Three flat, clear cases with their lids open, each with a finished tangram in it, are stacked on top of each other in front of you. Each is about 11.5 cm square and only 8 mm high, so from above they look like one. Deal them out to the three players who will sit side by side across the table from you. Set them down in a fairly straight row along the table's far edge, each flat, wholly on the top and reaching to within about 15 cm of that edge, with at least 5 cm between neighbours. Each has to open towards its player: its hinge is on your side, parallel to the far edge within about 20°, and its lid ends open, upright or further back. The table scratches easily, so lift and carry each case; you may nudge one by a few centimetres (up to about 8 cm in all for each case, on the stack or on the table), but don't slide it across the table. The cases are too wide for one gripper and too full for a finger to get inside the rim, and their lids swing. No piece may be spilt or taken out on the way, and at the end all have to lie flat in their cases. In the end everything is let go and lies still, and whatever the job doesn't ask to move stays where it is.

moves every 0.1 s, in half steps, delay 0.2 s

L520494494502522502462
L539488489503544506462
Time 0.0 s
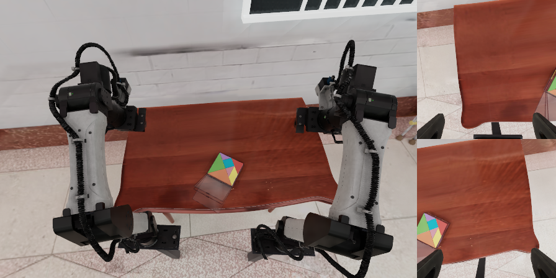C558 R574633344500587549600504492094 L431638349503588547600501493094

L563492481507566507480
L584496473511580509500
L591504460515586507500
L590508452517588507500
L586512453521588506500
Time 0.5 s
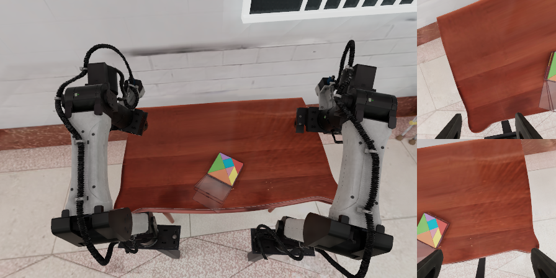C558 R574633344500587549600504492094 L439639349512588546594506465057

L586516454523588506500
L584522453524588504500
L580522453526588502500
L578524449528588502500
L578526447530588499500
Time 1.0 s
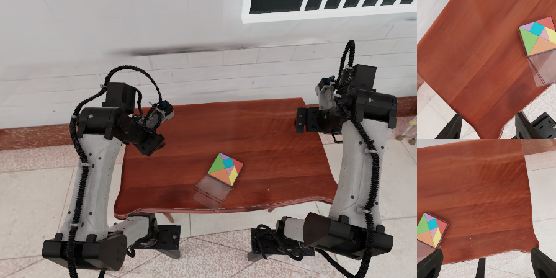C558 R574633344500587549600504492094 L454645340530586541564514424057

L575530443530586499500
L571532442532586497500
L569536440534586495500
L565540438534584495500
L563542436536584493500
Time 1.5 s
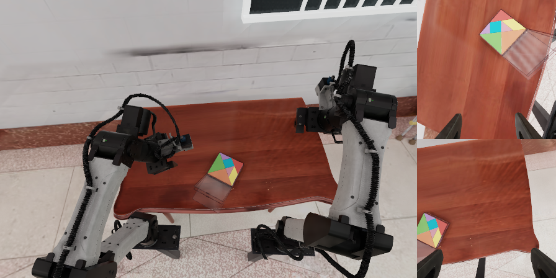C558 R574633344500587549600504492094 L467654329547582532518527405057

L561546437537584491500
L559552439537580489500
L557556441537576487500
L555560461531560485500
L551562482525544484500
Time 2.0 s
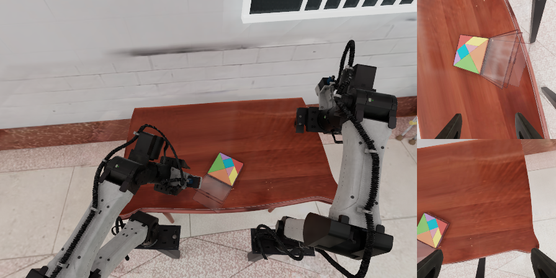C558 R574633344500587549600504492094 L478667317559578519472542414057

L540560501511526489500
L531558509497514494500
L525530510497510494500
L518512504497508494500
L516496497501508492500
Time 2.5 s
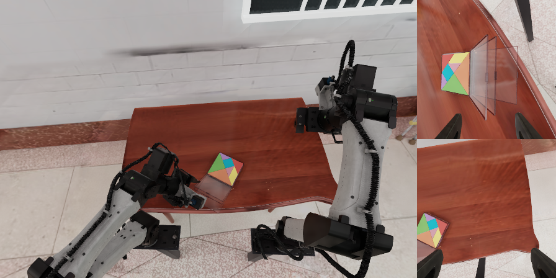C558 R574633344500587549600504492094 L483682314563576512456548424057

L511494493501508492500
L511496489499508492500
L509496487497508492500
L507498489497506494500
L505498492
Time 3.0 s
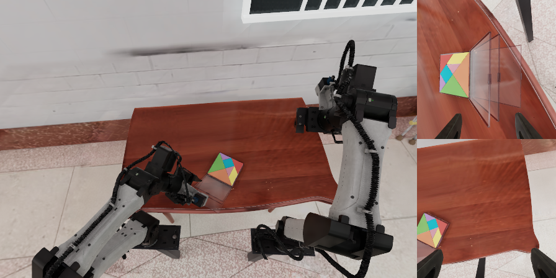C558 R574633344500587549600504492094 L485683315564576511455548425057

L501500494
hold
hold
hold
hold
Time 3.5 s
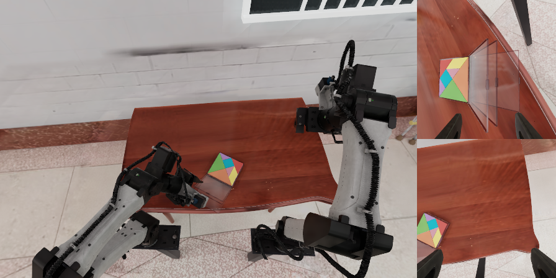C558 R574633344500587549600504492094 L486683314566575508455549425057

hold
L510504497502498500500
L520506496504498498500
L523512508506498497500
L518514529508494497500
L518518547506490499500
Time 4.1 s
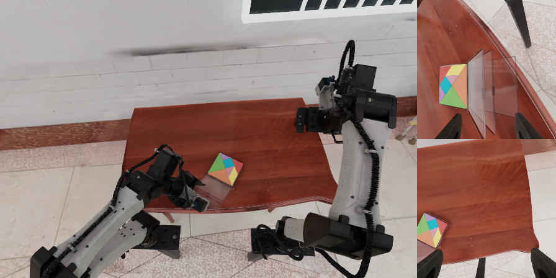C558 R574633344500587549600504492094 L488683312568573506452550428057

L519522555504490502500
L514524547498490504500
L509522539497490506500
L505502532497492506500
L502484528497492506500
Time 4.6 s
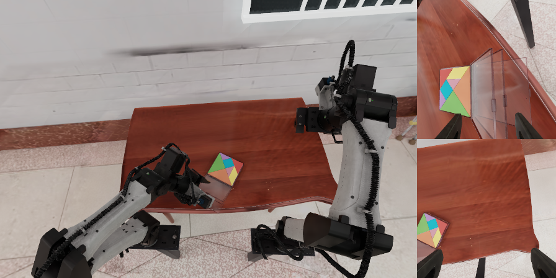C558 R574633344500587549600504492094 L492687316568573505452550428057

L503466530498492504500
L503452530500492504500
L500454526498492504500
L498458524497492506500
L500460524497492506500
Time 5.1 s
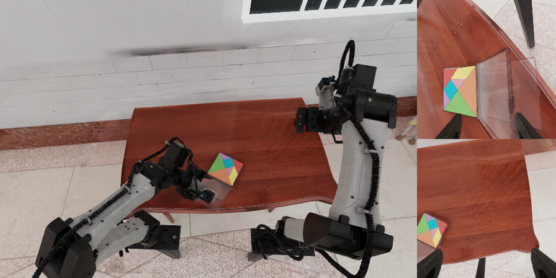C558 R574633344500587549600504492094 L494684319567574505451549428057

L500460528497492506500
L503460530498492504500
L503460534499492506500
L503462534497492506500
L503464534495492506500
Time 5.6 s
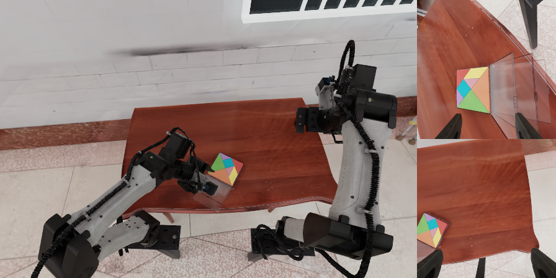C558 R574633344500587549600504492094 L496677322568574505452549428057

L489470511495492506500
L475474486495492506500
L463490463498492504500
L458500451504494502500
L465510463502494502500
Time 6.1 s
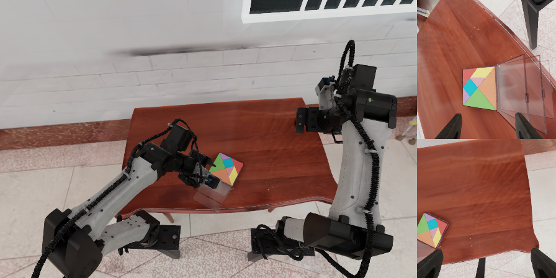C558 R574633344500587549600504492094 L496671323567574505452548427057

L476520478495492506500
L488516497493492509500
L490512501493492509500
L488512503493492509500
L488512503493492509500
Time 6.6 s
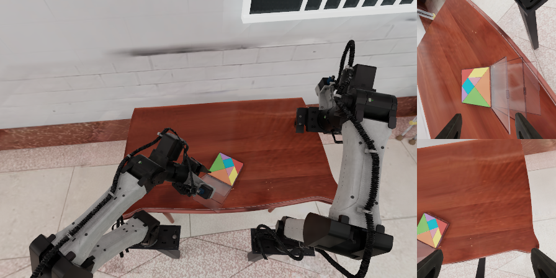C558 R574633344500587549600504492094 L493670318569572508453552429057

L490510503495492506500
L494506503496494504500
L496502502
hold
hold
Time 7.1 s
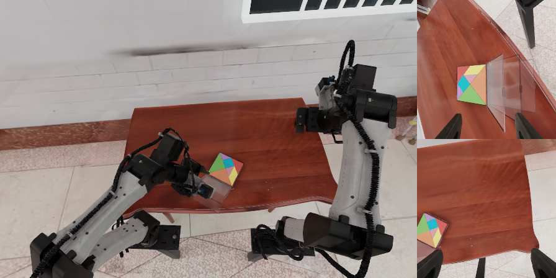C558 R574633344500587549600504492094 L491672318566574507453549426057

hold
hold
L498514496502500498479
L493532491504500498479
L491538489504500498489
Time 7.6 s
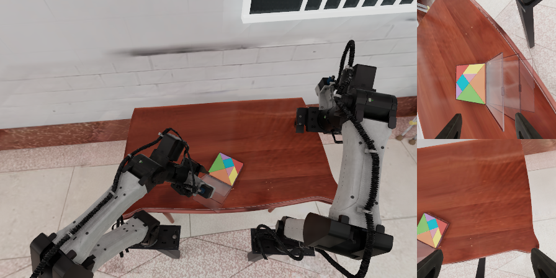C558 R574633344500587549600504492094 L491672318566575507454548426052

L495526492508500495500
L507510511511500493500
L514508523511500493500
L521512534509500493500
L523518540508500495500
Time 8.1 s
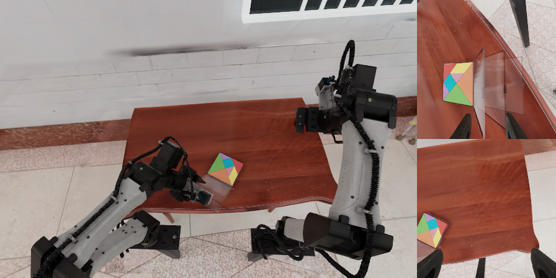C558 R574633344500587549600504492094 L489679315565576506453546425037

L524522542506500496500
L524520542508500495500
L524524544506500496500
L526528548504500498500
L519522538502500498469
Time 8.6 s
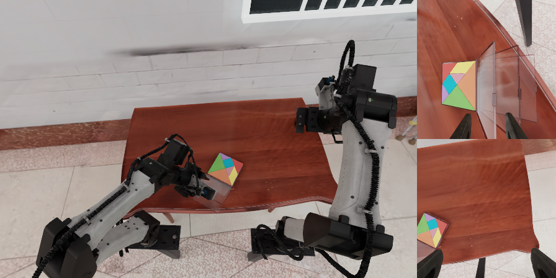C558 R574633344500587549600504492094 L492684320564576505453545424037

L512508527506502496469
L510490521509502493486
L501498506
hold
hold
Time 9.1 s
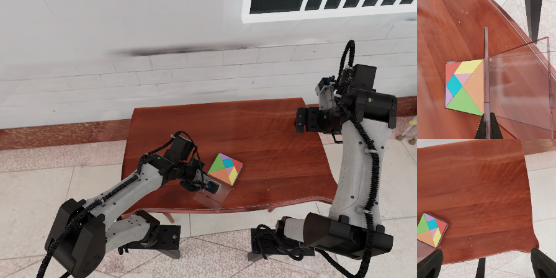C558 R574633344500587549600504492094 L496687325565576506453546425003

hold
L498490502511500493500
L500478504523500488500
L500468500535500481500
L502456502544500476500
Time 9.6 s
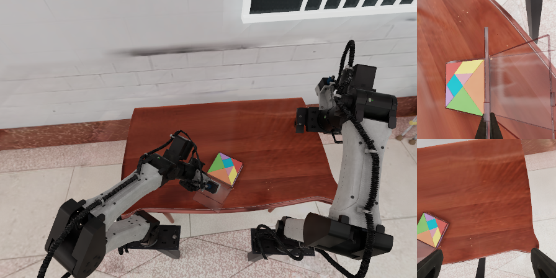C558 R574633344500587549600504492094 L495687325565575507454547425002

L507448507552500472500
L511442515556502469500
L511452513552502472500
L511460511548502474500
L513442511538502479500
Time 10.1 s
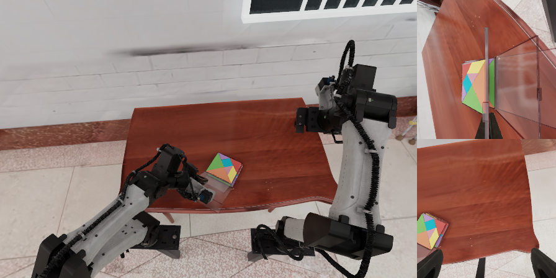C558 R574633344500587549600504492094 L493683323573564522461566436002

L513418515533500483500
L515420517525502486500
L515430515523502488500
L513446511519502490500
L511458507515502491500
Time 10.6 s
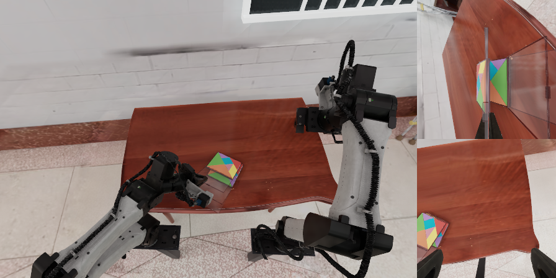C558 R574633344500587549600504492094 L493678324577556529466576445002

L511458507515502491500
L511458509517502491500
L511460507515502493500
L509468509513502493500
L507478509510500495500
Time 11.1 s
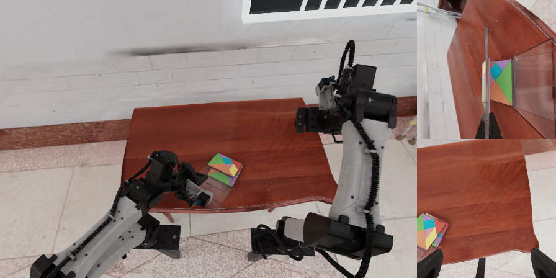C558 R574633344500587549600504492094 L493675324578554531467578447002

L505484508508500495500
L503488506506500497500
L502490504
L500494504
hold
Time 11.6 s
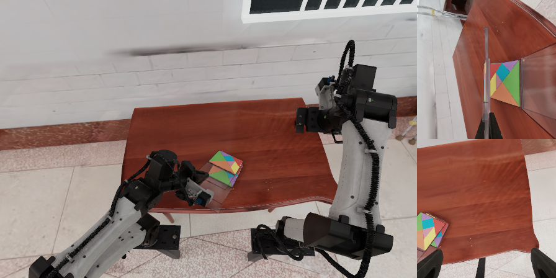C558 R574633344500587549600504492094 L494672324580551532468581450002

hold
hold
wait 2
L525478534507492493500
L550454568515486487500
L585454603515480485500
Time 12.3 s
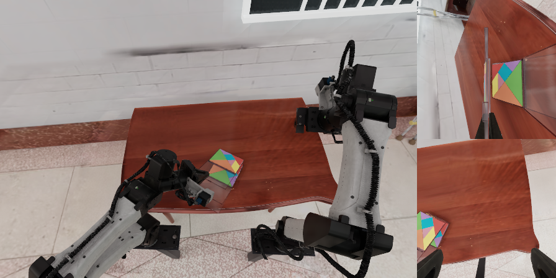C558 R574633344500587549600504492094 L495671325580550533469582452002

L607470623509476485500
L613486629507470487500
L611490629507464487500
L605488628511456485500
L604494632513450485500
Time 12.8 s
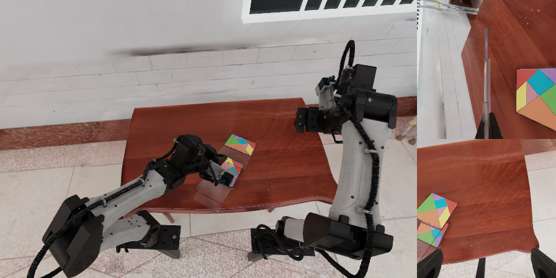C558 R574633344500587549600504492094 L513671342578549540472583453002

L597512628513442487500
L591528627511436491500
L591538621513434491500
L588546617515432491500
L578572594511442493500
